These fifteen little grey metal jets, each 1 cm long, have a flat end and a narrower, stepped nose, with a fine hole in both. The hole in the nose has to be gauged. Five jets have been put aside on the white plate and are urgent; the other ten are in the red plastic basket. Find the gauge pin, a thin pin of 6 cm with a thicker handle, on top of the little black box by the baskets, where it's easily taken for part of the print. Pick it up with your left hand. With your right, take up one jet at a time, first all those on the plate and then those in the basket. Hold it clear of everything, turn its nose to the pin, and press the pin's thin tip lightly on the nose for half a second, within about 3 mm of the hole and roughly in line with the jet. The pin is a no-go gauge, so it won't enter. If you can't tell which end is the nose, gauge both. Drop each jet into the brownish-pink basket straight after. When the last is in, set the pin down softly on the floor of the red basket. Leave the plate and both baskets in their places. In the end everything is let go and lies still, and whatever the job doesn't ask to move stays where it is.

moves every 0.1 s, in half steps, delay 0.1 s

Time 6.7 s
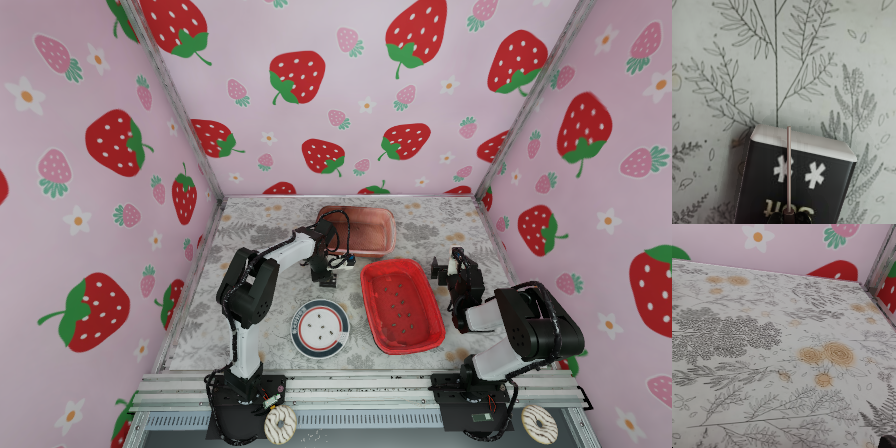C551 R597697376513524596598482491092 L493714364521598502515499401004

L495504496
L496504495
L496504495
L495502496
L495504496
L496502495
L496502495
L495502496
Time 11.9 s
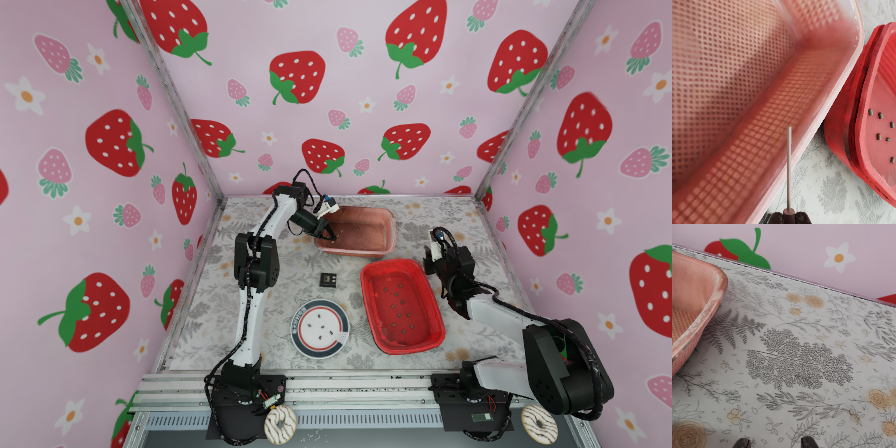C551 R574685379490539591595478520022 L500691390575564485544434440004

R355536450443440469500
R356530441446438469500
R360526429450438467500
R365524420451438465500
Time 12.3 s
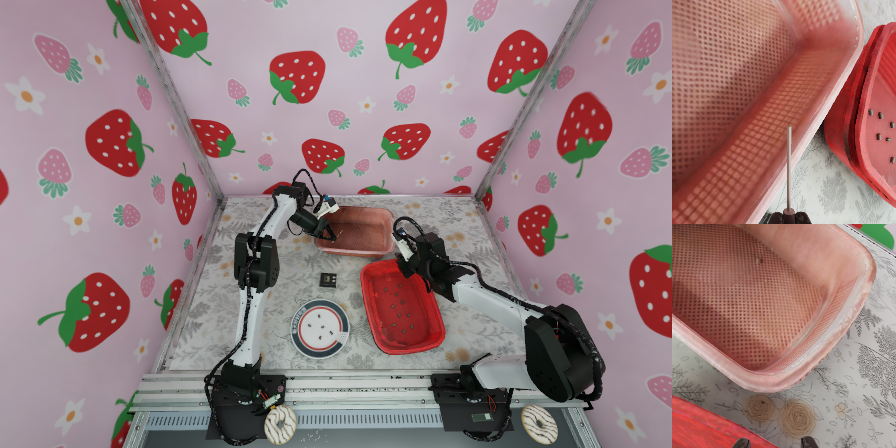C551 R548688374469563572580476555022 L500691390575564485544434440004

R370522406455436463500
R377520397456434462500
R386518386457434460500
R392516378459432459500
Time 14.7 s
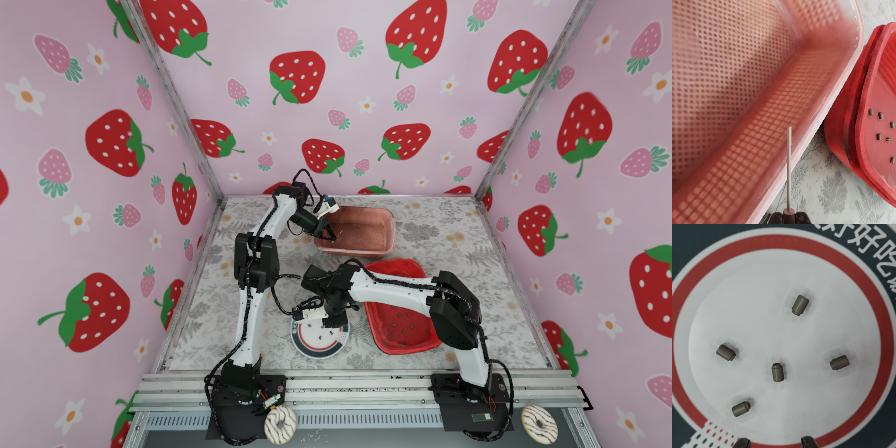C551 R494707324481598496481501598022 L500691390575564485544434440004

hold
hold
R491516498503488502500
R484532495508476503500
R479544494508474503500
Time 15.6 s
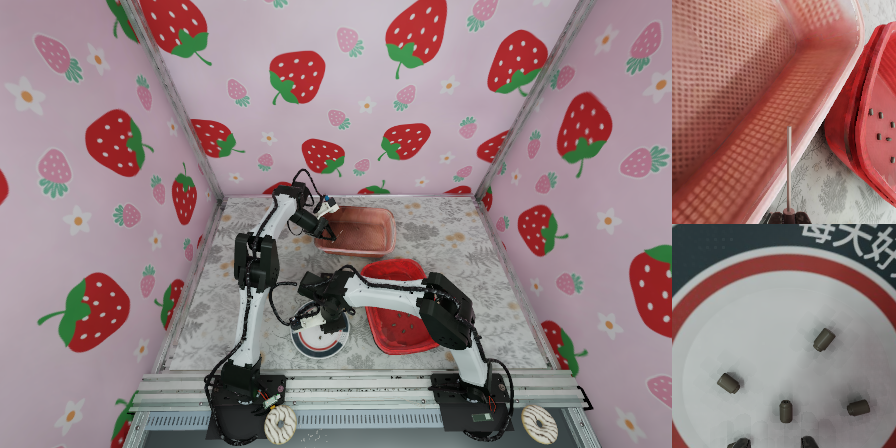C551 R491713322481598495469498595022 L500691390575564485544434440004

R502518501
R503516500
R506514499
R506514499
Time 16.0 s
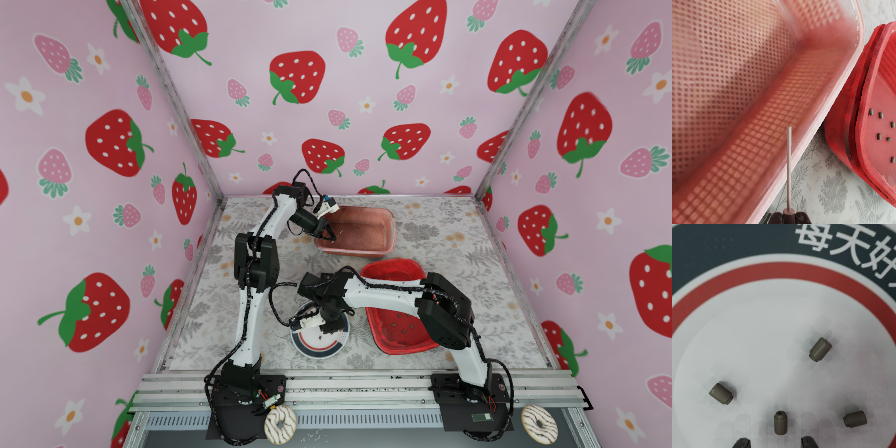C551 R490714323480598496468497595022 L500691390575564485544434440004

R506512499
R503508502
R502504501
R502504501
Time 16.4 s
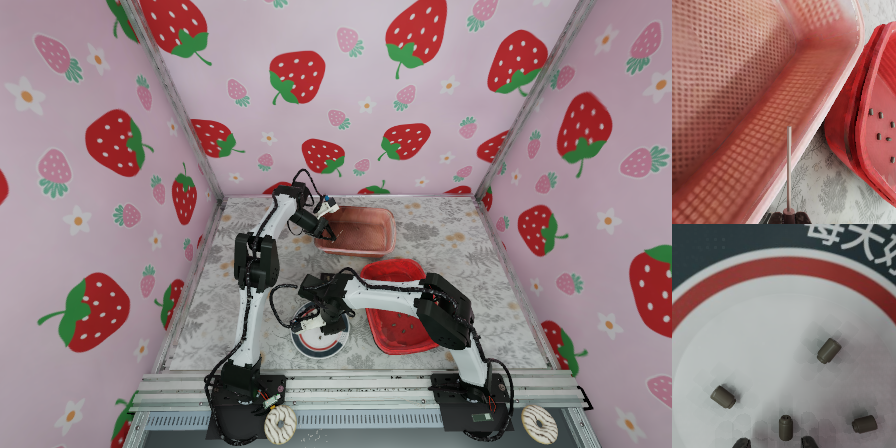C551 R491716322480598496468497595022 L500691390575564485544434440004

hold
hold
R503504500
R503506500498500499500
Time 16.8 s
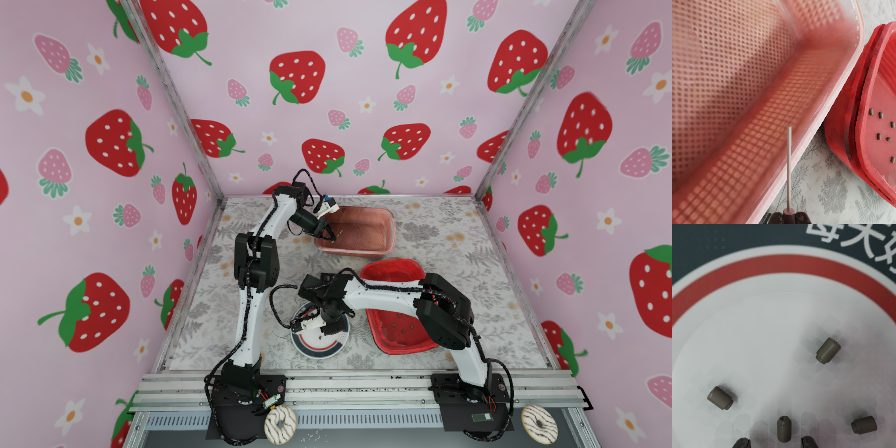C551 R491716323480598497468497595022 L500691390575564485544434440004

R503508500
R503508500497500498500
R503510500
R503510500
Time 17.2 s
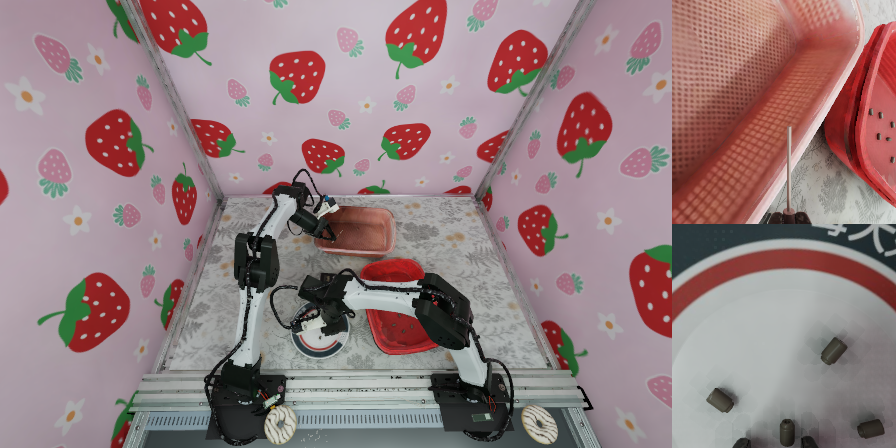C551 R491717322481598496467497595022 L500691390575564485544434440004

R501510498
R503510500
R503510500
R503510500
R503510500
R503510500
R503510500
R501508498
R500506500
R500504500
R500504500498500499483
R500504500498500499483
R500502503498500499493
R500502503
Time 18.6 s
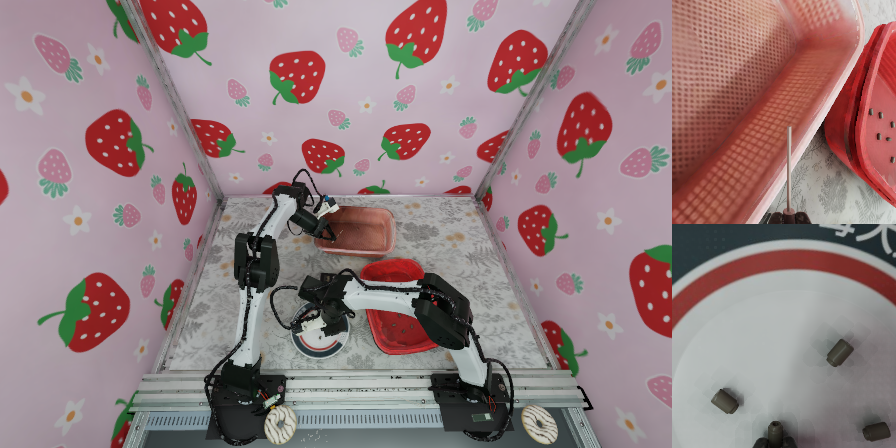C551 R491717322481598495467498594006 L500691390575564485544434440004

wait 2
R498502503500500500506
R499502504
R499502504
hold
R499484502
R500466503
R502432517503496502500
R507400530507492508500
R520378560514486518500
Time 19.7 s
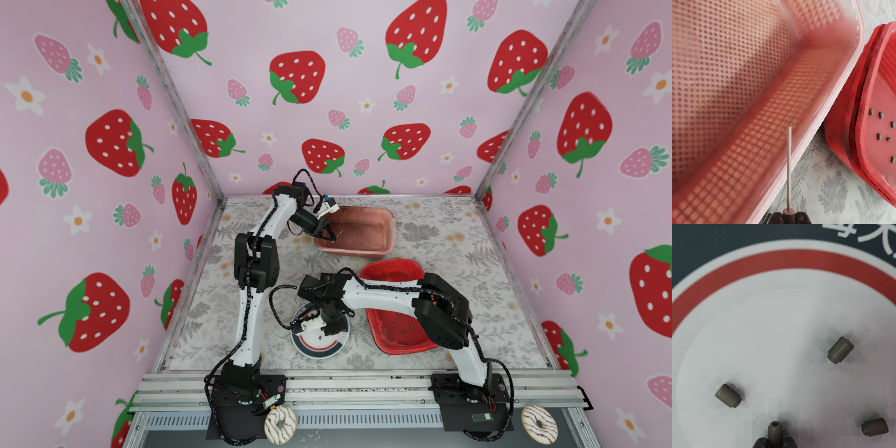C551 R491715322482598495465499594006 L500691390575564485544434440004

R538368589519484527500
R548354619527486533500
R549352630531484536500
R540372639536482532500
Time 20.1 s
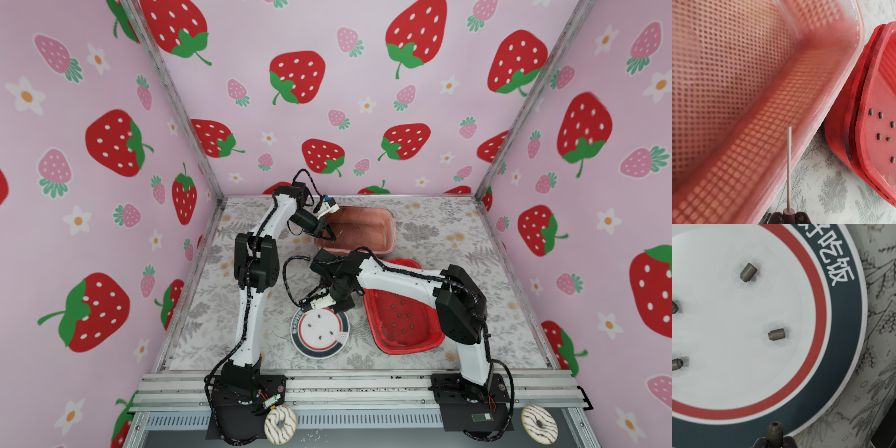C551 R497702337474596502462488592006 L500691390575564485544434440004

R527384646539480532500
R520402659544480528500
R516414673548480529500
R523440681549482522500
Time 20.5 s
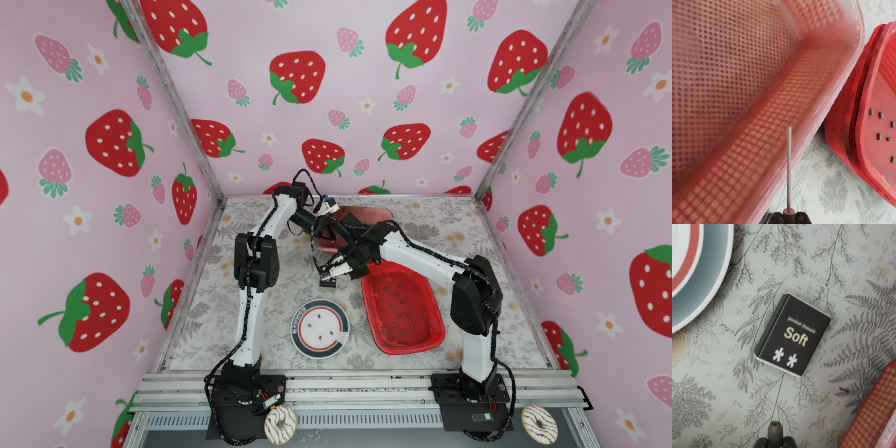C551 R505691361463592515460469586006 L500691390575564485544434440004

R532460683549482515500
R531466667548478506500
R525458655548474504500
R510452623544466498500
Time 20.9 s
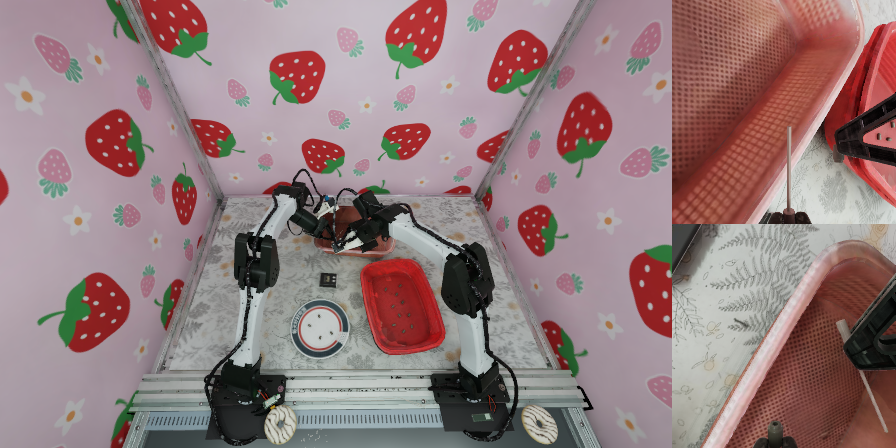C551 R513692389459587529455454577006 L500691390575564485544434440004

R500452596542462494500
R486456552537456491500
R477460520531454489500
R474460501524462491500
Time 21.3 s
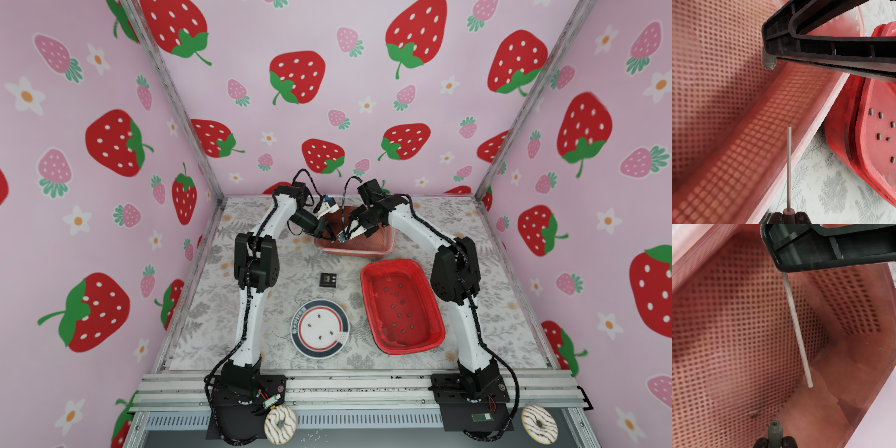C551 R514692403458583536441445559006 L500691390575564485544434440004

R474458495520472497500
R476458492514482501500
R476458492510488503500
R482458497509492504500
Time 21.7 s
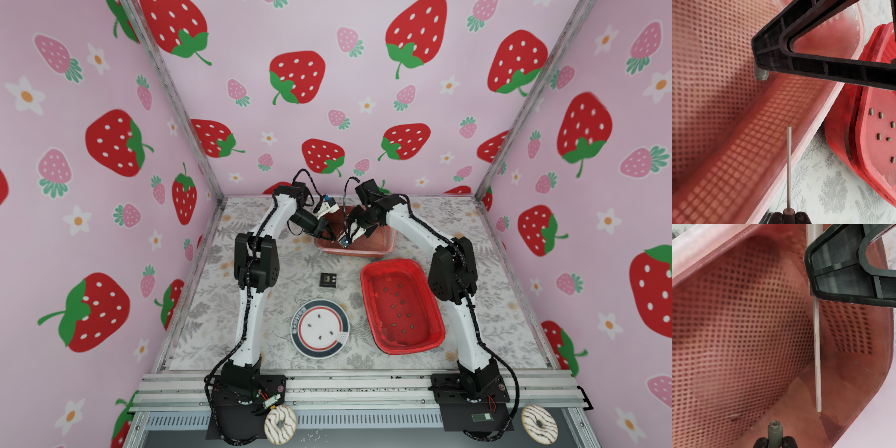C551 R512693403457583535431445547006 L500691390575564485544434440004

R487458500508496506500
R489456502508498506500
R489456502507498508500
R489456502507498508500
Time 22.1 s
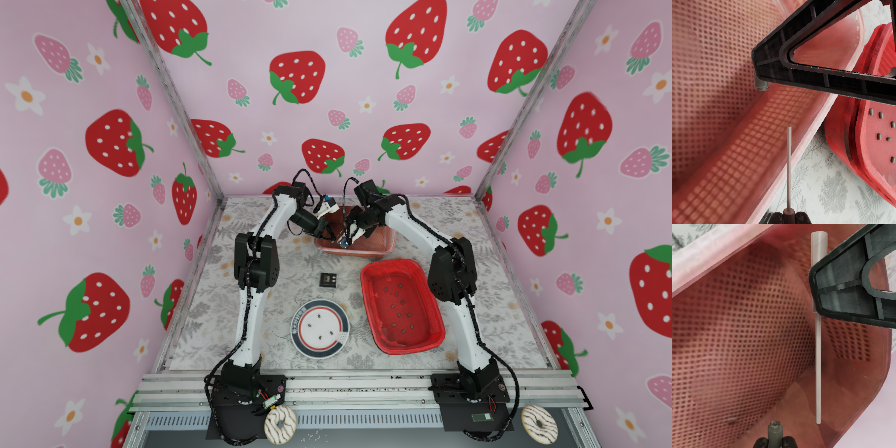C551 R511693402457583534430445545006 L500691390575564485544434440004

R489460502507498508500
R493468500506500505500
R496474499
R498476499
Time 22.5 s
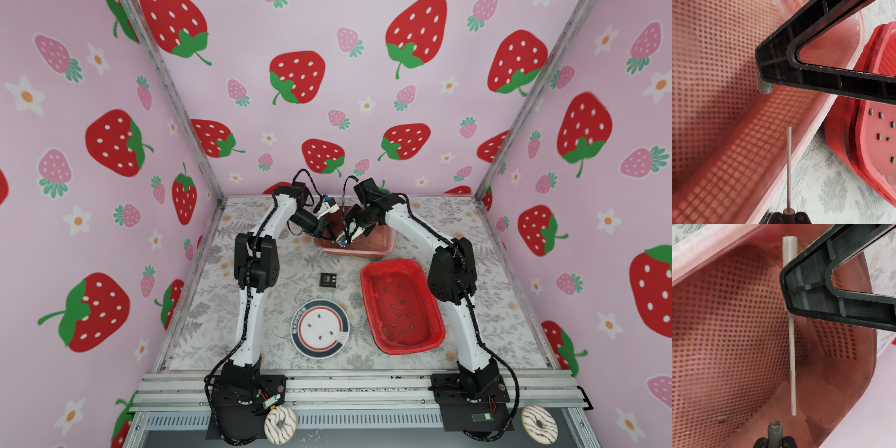C551 R510691402455582535430443544006 L500691390575564485544434440004

R502476501
R503476502
R503480502
R503490502
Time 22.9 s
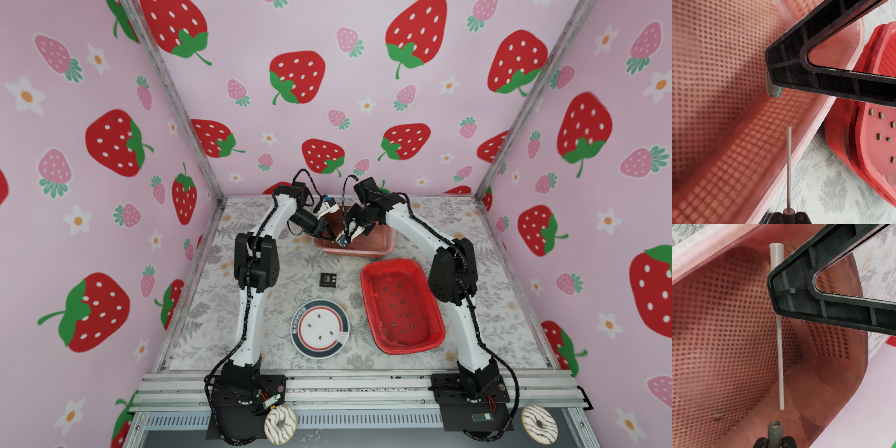C551 R510688402455581536431442543006 L500691390575564485544434440004

hold
R502508504
R503508502
R502510501
R502508501
R502510501
R503510500
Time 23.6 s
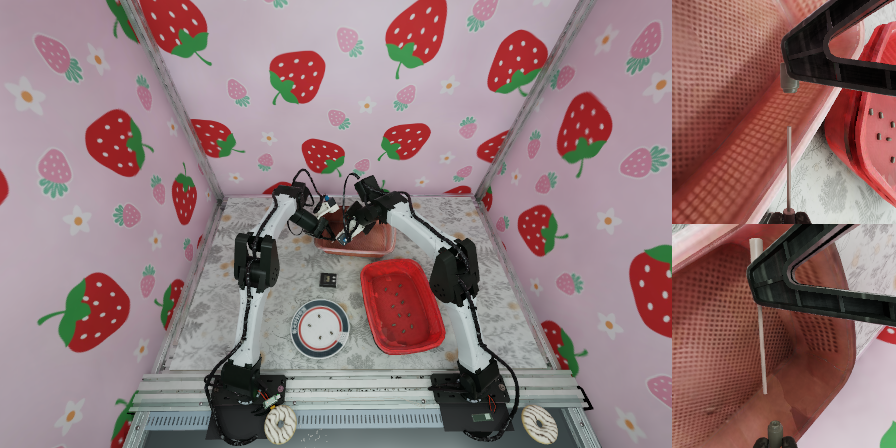C551 R509686402454580537432441543006 L500691390575564485544434440004

R503510500
R503508500
R502506501
R502504501
R502504501
R502504501 L505500504503502500497
R502504501 L510500507507502500497
R500504500 L512500511510504500497
R500504500 L513500512510504500497
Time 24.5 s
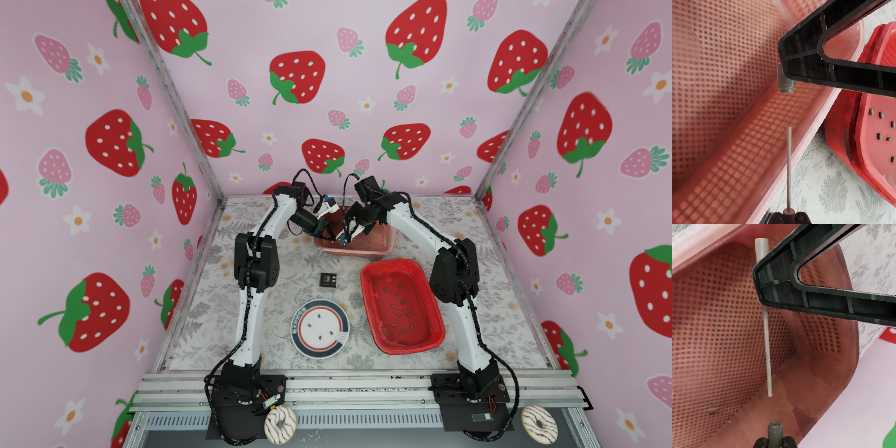C551 R510687402454581537431441543006 L500691390575564485544434439004

R500504500 L510500513510502500497
R500504500 L510504510508502499497
L507506508
L508506503
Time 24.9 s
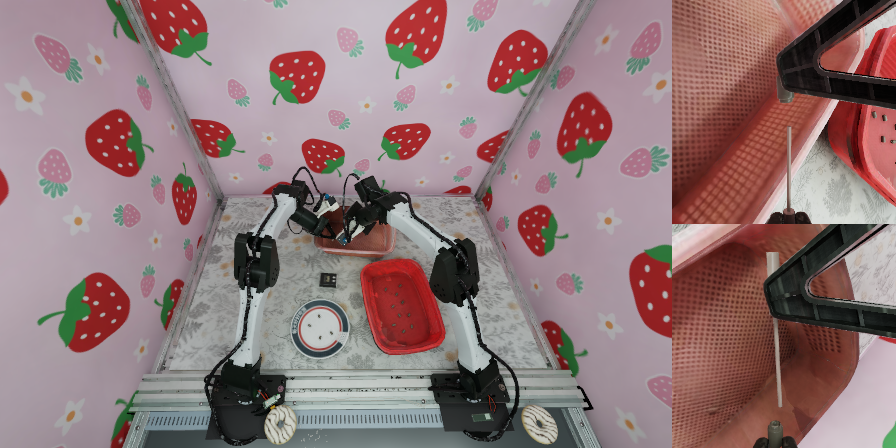C551 R510687402454581537431441543006 L500690391575565487544436437004

L506508502
L506506502
L506506499
L506506499
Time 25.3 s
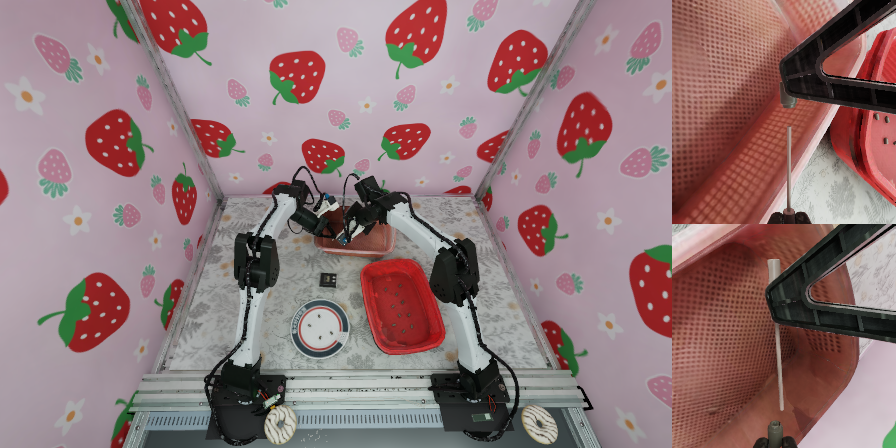C551 R510687402454581537431441543006 L500690392575565488544437436004

L505506496
L504502498
hold
hold
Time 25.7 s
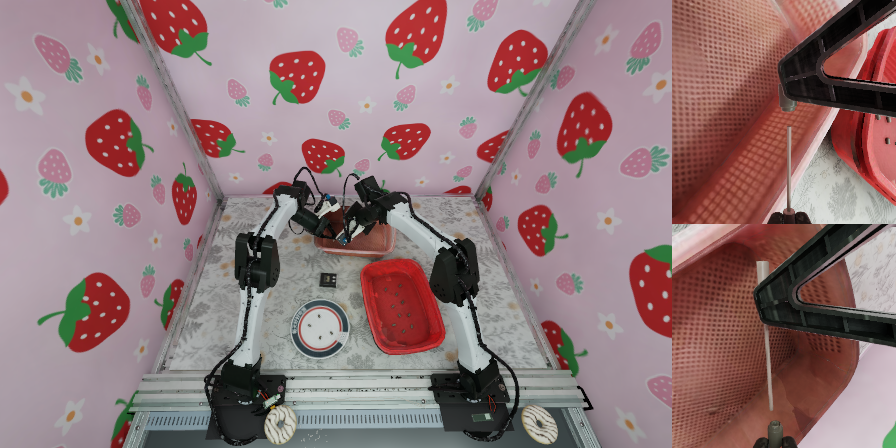C551 R510687402454581537431441543006 L501691391575565487544437436004

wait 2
L499498502
L499496504500498497497
L502496507502500497497
L504496511505500496497
L508496513507500498497
L509496517510500497496
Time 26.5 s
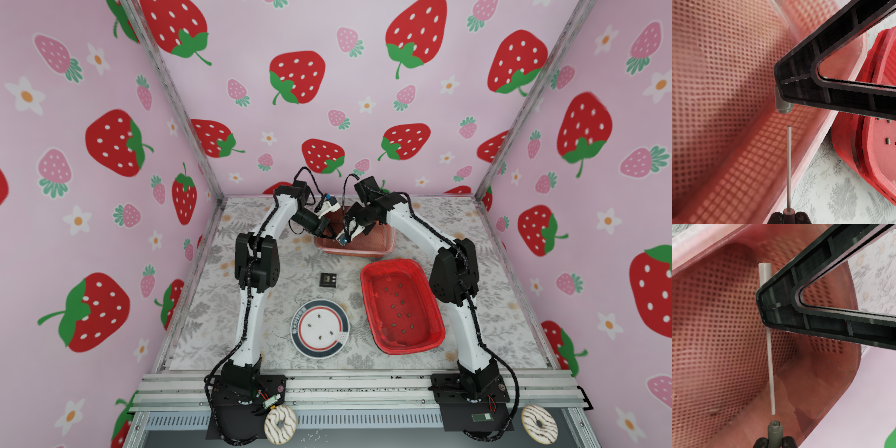C551 R510687402454581537431441543005 L501691392575565488543437436004

L508496513508500496497
L507496510507500498497
L505498506
L504498505
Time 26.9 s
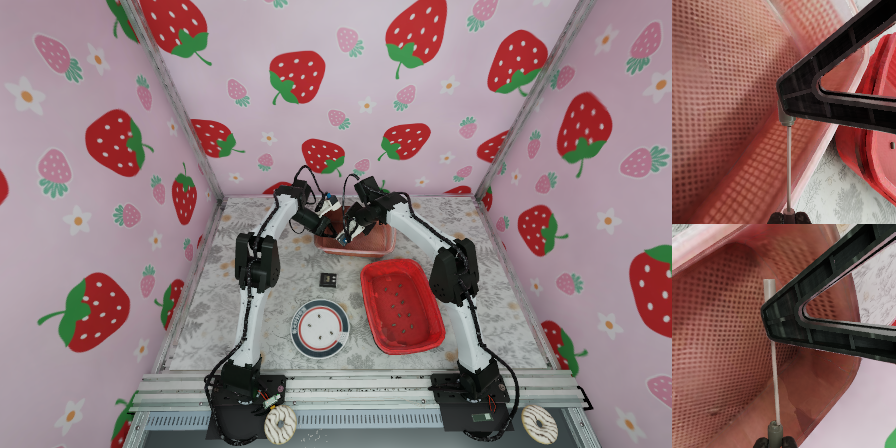C551 R510687402455581537431442543005 L502691393576564489543439434004

L504498505
L504498505
L505498504
L502498504
L503498502
L503498502
hold
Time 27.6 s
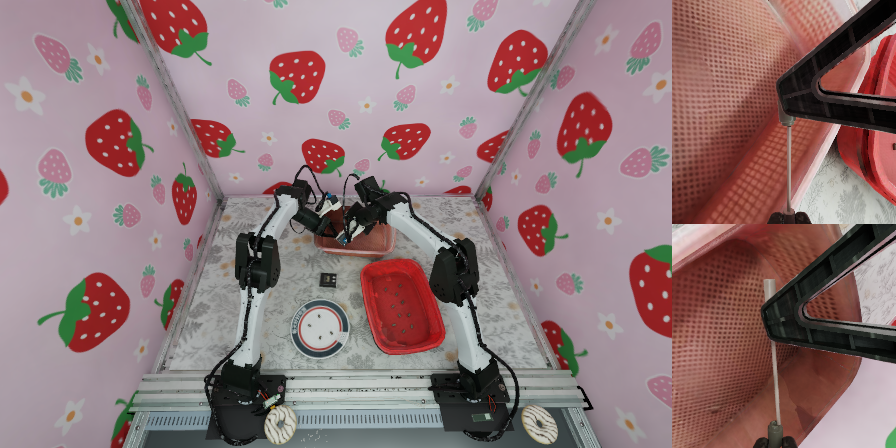C551 R510688403455581538431442543005 L502691393576565490543439433004

R497498498
R497498498
R497498498
R497498498
R497498498
R497498498
R497498498
R497498498
R497498498
R497498498
R497498498
R497500498
R497500498
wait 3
R498500499 L492498491492500501497
R500500500 L486500482486498502497
R503500502 L481500478483498502497
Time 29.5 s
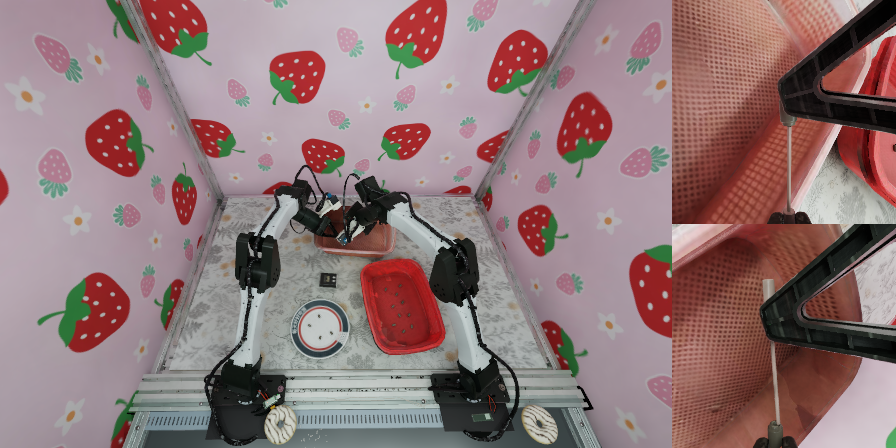C551 R510688402455581537431442544005 L502691393576564490543439433004

R508498509500502500500 L484500475480498503497
R521494506501504498517 L485500476483498502497
R533492503503506500517 L485500481485498504497
R555488477501510498510 L486500482486498502497
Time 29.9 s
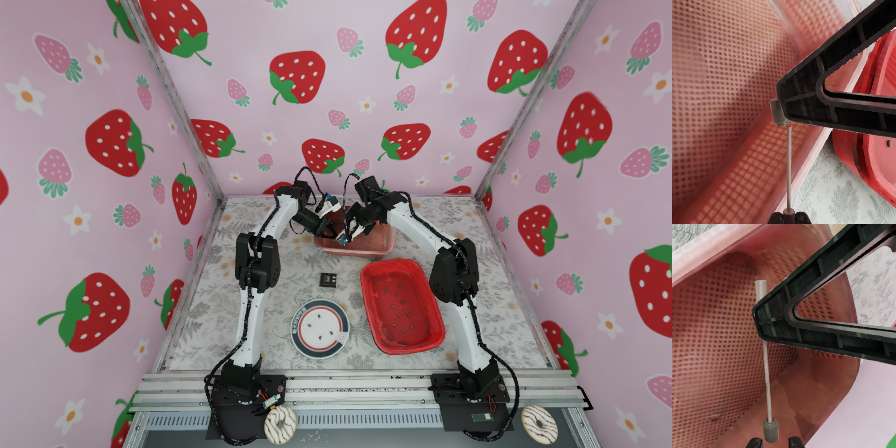C551 R509688401453581535432441544016 L502691392575565488543437435004

R571476453500514497500 L485498484486498502497
R569456422488534503500 L488498486489498502497
R565458391469554504500 L481502498495498504497
R529476379448578506500 L479502501496496505497
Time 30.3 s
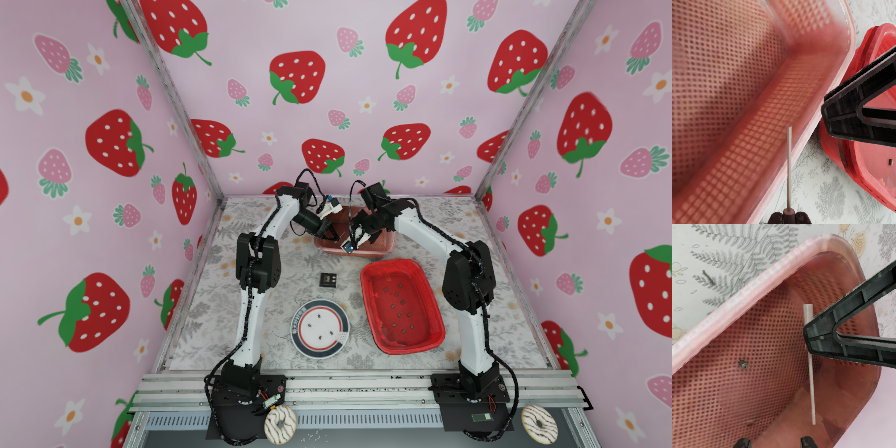C551 R515687391453583531435444551022 L502691390576563485542434438004

R495490378435594503500 L481502498494498505497
R460518381428604498500 L488502496495498504497
R451536390426612492500 L492502494
R447556404432622484500 L495508494
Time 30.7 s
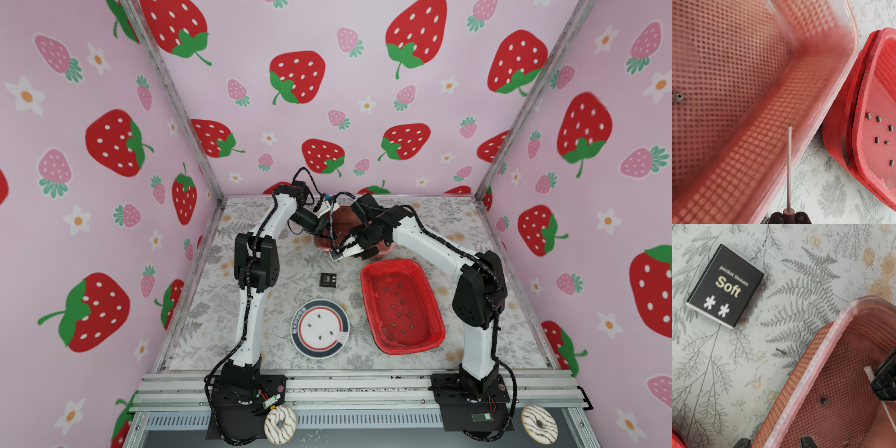C551 R508684369458589519461464585022 L501690390576563486543434439004

R451584410435626473500 L496508495
R459602406441630465500 L496508495
R461600403452632461500 L497506498
R470582407464636458500 L498506499
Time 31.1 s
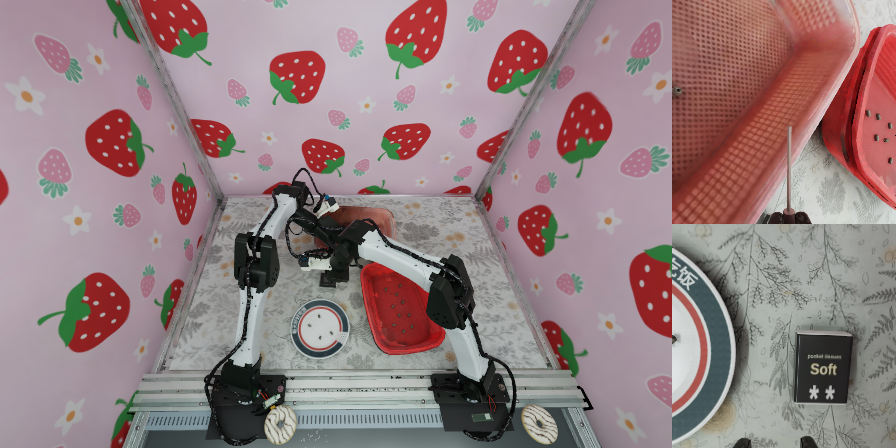C551 R493695351474596503509499600022 L500690390576564485544434439004

R474566412475636456500 L498506499
R498540453488602466500 L498504499
R521522489498568473500 L500504500
R538508516505542481500
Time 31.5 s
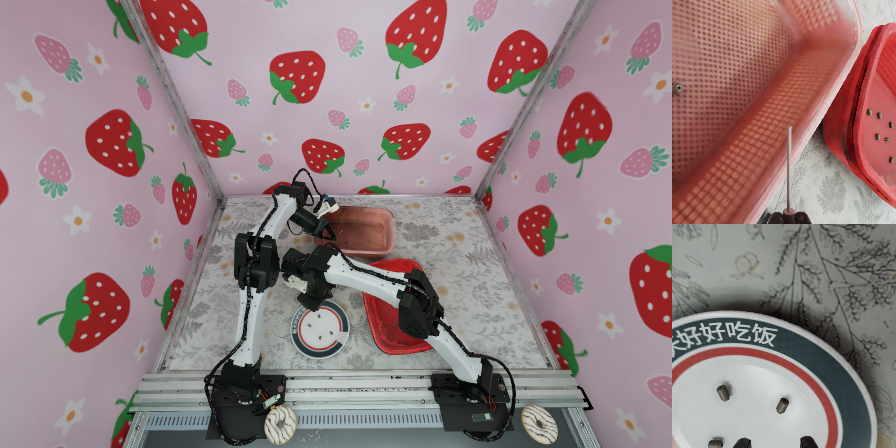C551 R483705334489599495557510582022 L500691390575564485544434440004

R536502532511526486500
R530504533511516488500
R530504530511510488500
R526504525508506489500
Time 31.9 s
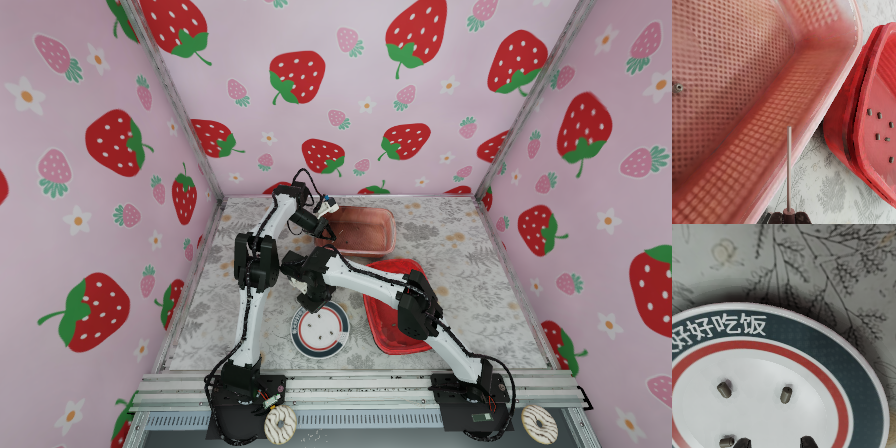C551 R484705335492600496566508574022 L500691390575564485544434440004

R519504517506504492500
R512502507504500495500
R504502501
hold
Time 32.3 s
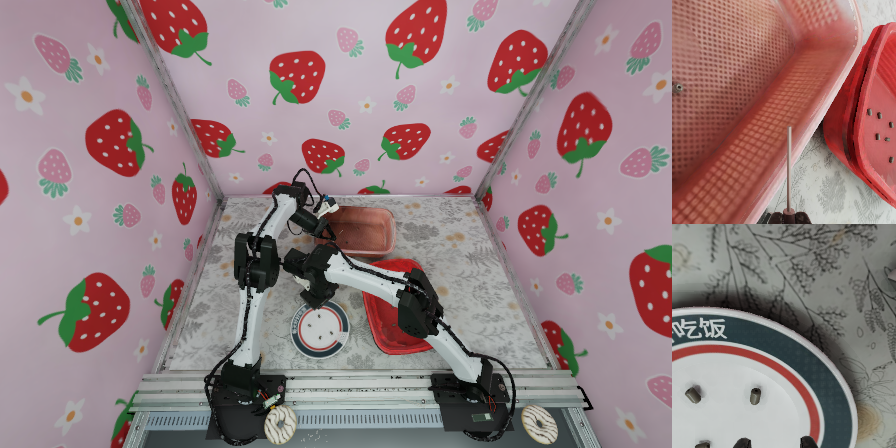C551 R487706338496600500569503572022 L500691390575564485544434440004

hold
hold
hold
hold
R498496499
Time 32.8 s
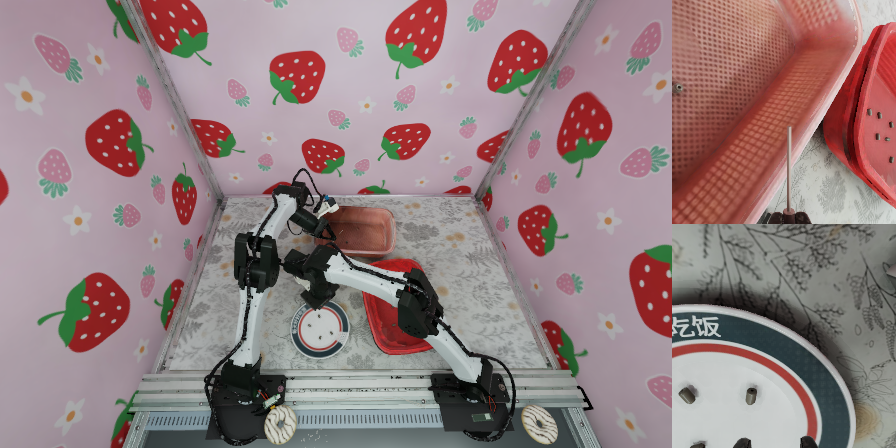C551 R488706338496600500569503572022 L500691390575564485544434440004

R498496499
R496498492511504506500
R492498487520510510500
R489492484526520515500
R469478481530526523500
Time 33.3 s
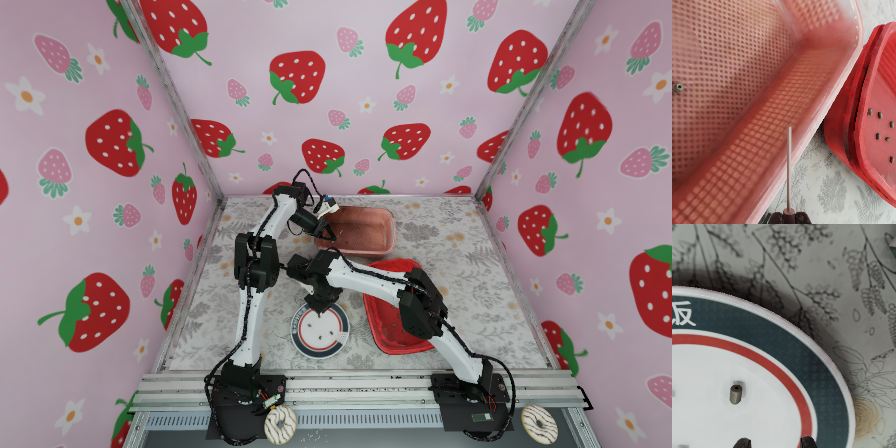C551 R491710336499600502570499571022 L500691390575564485544434440004

R462474484526528525500
R464478488519530522500
R472484497512526517500
R479486501510522513500
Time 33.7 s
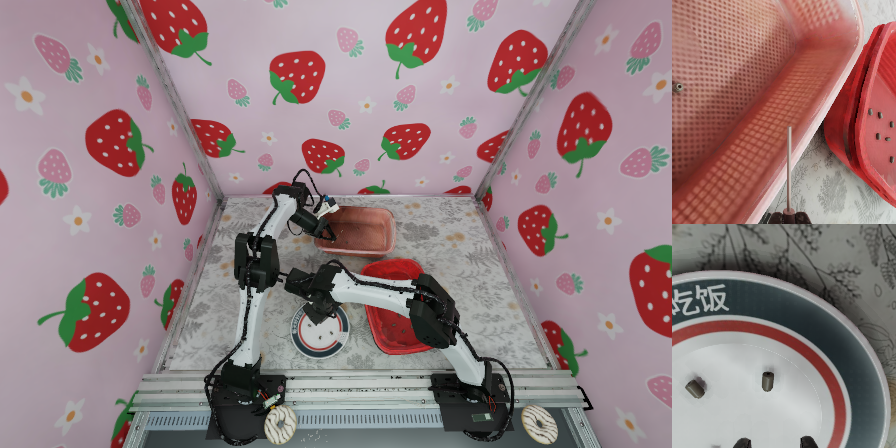C551 R489709331494599511577498564022 L500691390575564485544433440004

R485484504507514510500
R485482504507510510500
R488480503506506509500
R488480503507504508500
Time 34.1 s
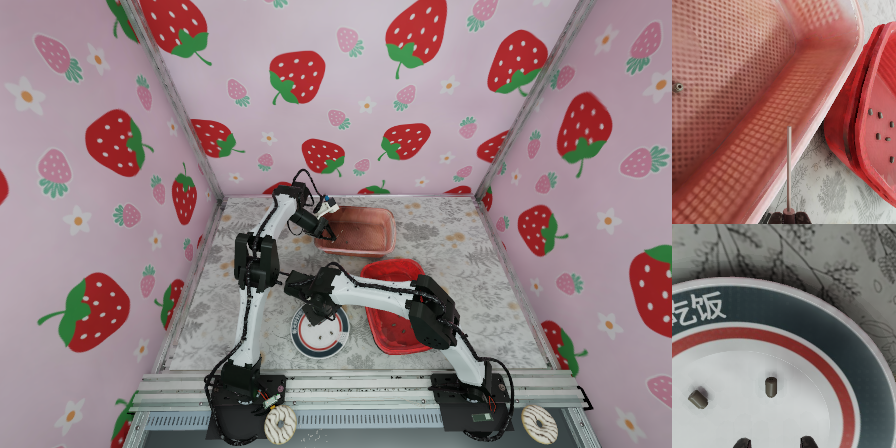C551 R488710331493599513581498559022 L500691390575564485544433440004

R488480503507504508500
R489482502505502506500
R492488501
R496494502
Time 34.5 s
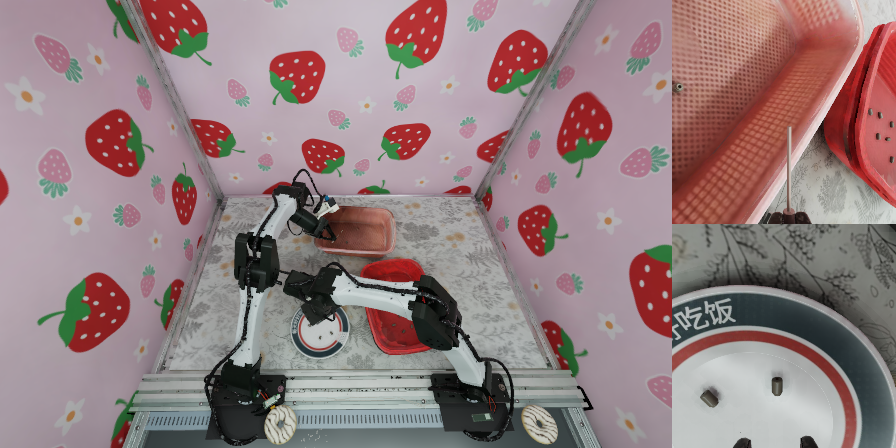C551 R487707331491598515581499558022 L500691390575564485544433440004

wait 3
R494510505
R490518510
R486530515
R484542518500498500500
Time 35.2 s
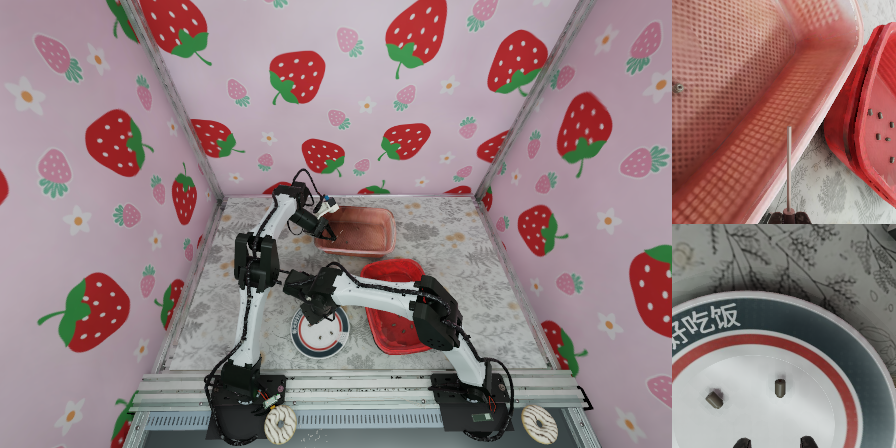C551 R486707331490598516582499558022 L500691390575564485544434440004

R485554519
R488562516
R493560512498496496500
R497554510499496494500
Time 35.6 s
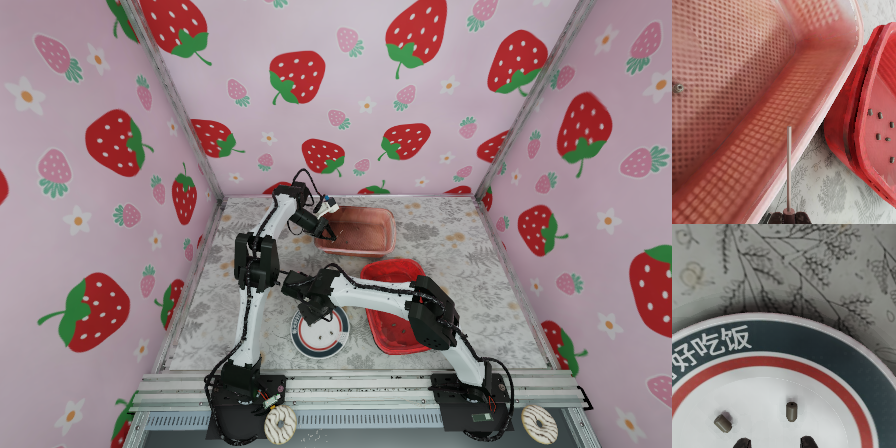C551 R484710332487598517581501558022 L500691390575564485544434440004

R504548508498496493500
R507546508496498492500
R511546506497498490500
R512546504496498489500
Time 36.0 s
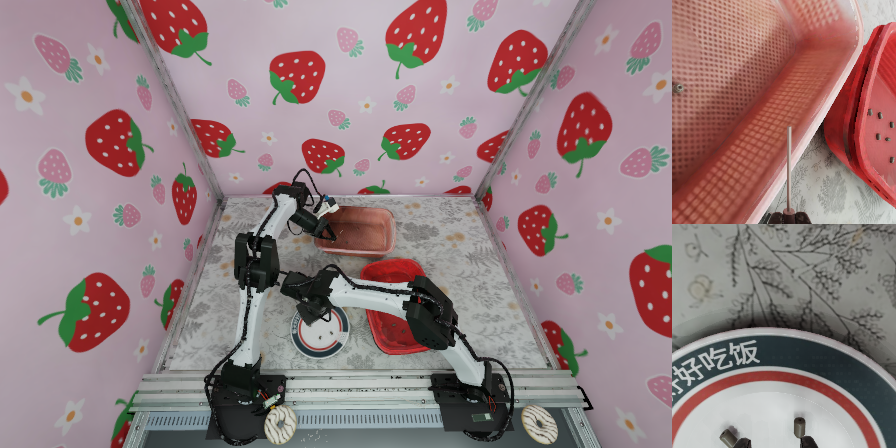C551 R482711333485597518581502559022 L500691390575564485544434440004

R512544504496498489500
R512544504496498489500
R512536504496498492500
R508520503
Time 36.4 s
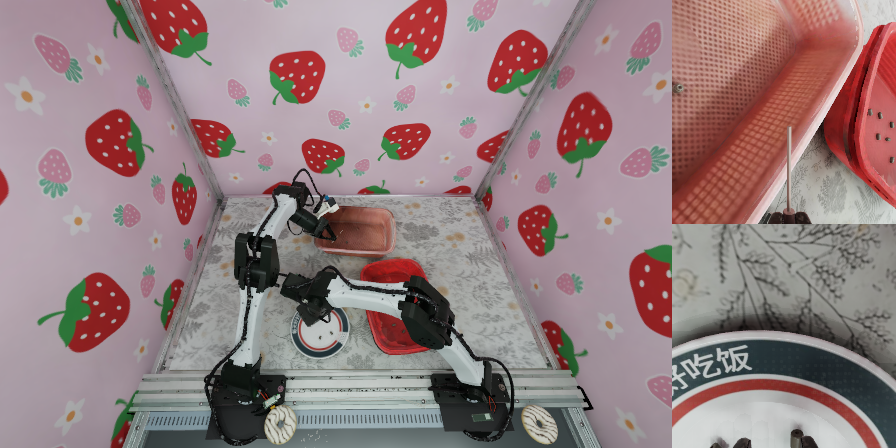C551 R483715333488598517581500559022 L500691390575564485544434440004

R503504502
hold
hold
hold
